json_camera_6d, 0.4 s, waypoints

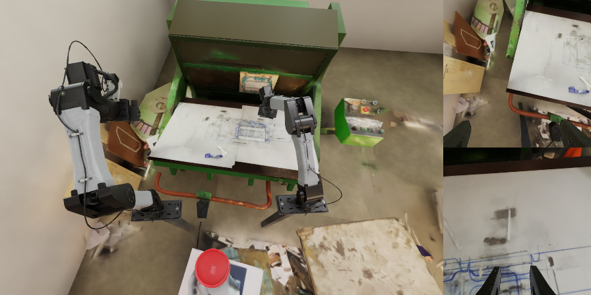R 274 -198 1155, 19 7 98, 96 21 -20, 30. L -338 -116 674, -1 -2 100, 100 -6 1, 92. Camera 1021, -1 -46 -89
{"right": {"position": [0.274, -0.198, 1.155], "rotation": [0.216, -0.976, 0.026, 0.957, 0.206, -0.205], "gripper": 0.030}, "left": {"position": [-0.338, -0.116, 0.674], "rotation": [-0.055, -0.998, -0.025, 0.998, -0.056, 0.010], "gripper": 0.092}}

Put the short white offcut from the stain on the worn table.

{"right": {"position": [0.277, -0.208, 1.214], "rotation": [0.228, -0.974, -0.010, 0.951, 0.225, -0.213], "gripper": 0.031}, "left": {"position": [-0.338, -0.116, 0.674], "rotation": [-0.055, -0.998, -0.025, 0.998, -0.056, 0.010], "gripper": 0.092}}
